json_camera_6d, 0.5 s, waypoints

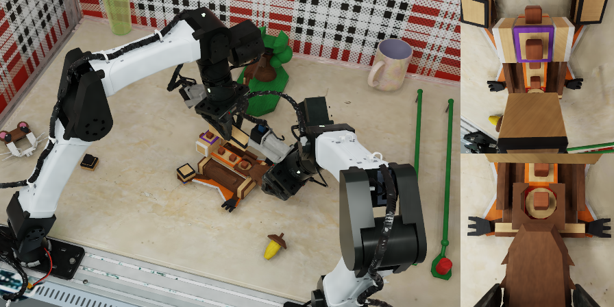R 93 55 1087, -40 31 86, 61 -61 51, 60. L 2 -46 1076, 21 73 65, 61 -61 50, 31. Camera 952, 0 -64 -77
{"right": {"position": [0.093, 0.055, 1.087], "rotation": [-0.684, -0.727, -0.055, 0.608, -0.611, 0.507], "gripper": 0.060}, "left": {"position": [0.002, -0.046, 1.076], "rotation": [-0.763, -0.296, 0.575, 0.614, -0.613, 0.498], "gripper": 0.031}}

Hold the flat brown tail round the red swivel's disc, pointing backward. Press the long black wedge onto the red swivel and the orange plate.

{"right": {"position": [0.094, 0.057, 1.093], "rotation": [-0.683, -0.729, -0.049, 0.612, -0.607, 0.507], "gripper": 0.019}, "left": {"position": [0.002, -0.045, 1.079], "rotation": [-0.765, -0.293, 0.574, 0.612, -0.609, 0.504], "gripper": 0.000}}
